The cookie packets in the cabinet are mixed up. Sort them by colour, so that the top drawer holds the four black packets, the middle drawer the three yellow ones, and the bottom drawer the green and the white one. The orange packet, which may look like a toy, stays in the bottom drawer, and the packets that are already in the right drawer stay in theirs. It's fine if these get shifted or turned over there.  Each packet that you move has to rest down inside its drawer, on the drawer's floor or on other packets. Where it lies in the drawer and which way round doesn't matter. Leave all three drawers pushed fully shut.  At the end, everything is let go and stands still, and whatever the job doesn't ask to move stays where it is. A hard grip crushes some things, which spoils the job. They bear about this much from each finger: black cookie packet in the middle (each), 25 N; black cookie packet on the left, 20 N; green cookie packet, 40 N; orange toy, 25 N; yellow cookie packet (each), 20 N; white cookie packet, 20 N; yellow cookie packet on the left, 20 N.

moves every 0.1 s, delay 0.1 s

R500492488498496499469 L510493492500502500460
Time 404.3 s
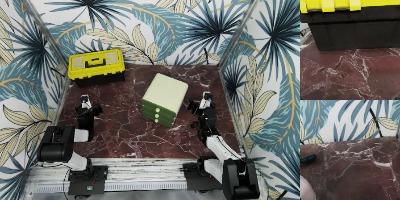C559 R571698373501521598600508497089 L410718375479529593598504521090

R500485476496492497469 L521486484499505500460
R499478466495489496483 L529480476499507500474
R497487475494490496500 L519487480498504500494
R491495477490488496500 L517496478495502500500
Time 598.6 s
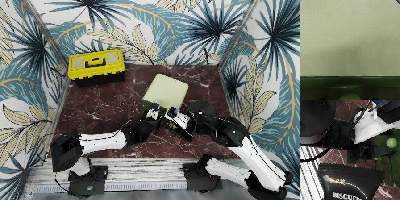C559 R525667315439574528542500591038 L512694349540535585590500457044

L499500500499500501473
L497500496500500500485
L494499491500500500494
L489499482500500500494
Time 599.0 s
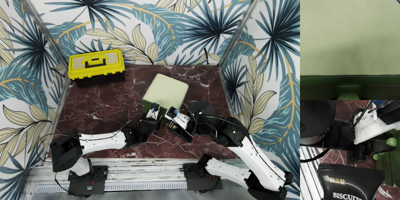C559 R525667315439574528542500591038 L512694349540535584590500457023

L483500475500499500494
L479500466500499500504
L477500463
L476500460
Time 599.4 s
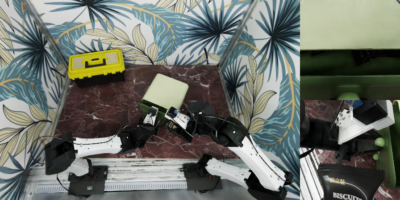C559 R525667315439574528542500591038 L508695340540535584590500457023

L476500460
L476500461
L478499465
L482499473
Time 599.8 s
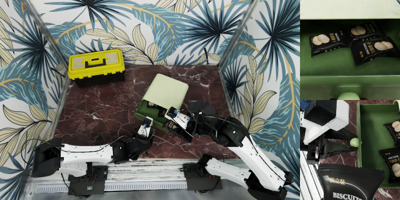C559 R525667315439574528542500591038 L502695327540535584590500457023

L485499478
L486498481
L487498483
L488498486
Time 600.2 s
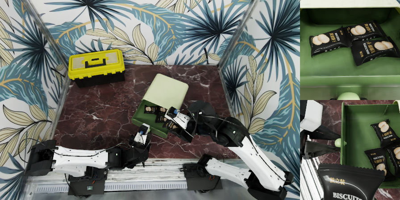C559 R525667315439574528542500591038 L499695321540535584590500457023

L490498488
L491498491
L491498492
L491498492
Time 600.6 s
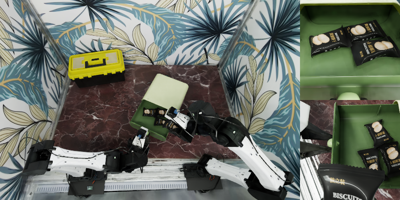C559 R525667315439574528542500591038 L497695318540536584590500457023

L491498491
L491497492
L492497494
L494497497
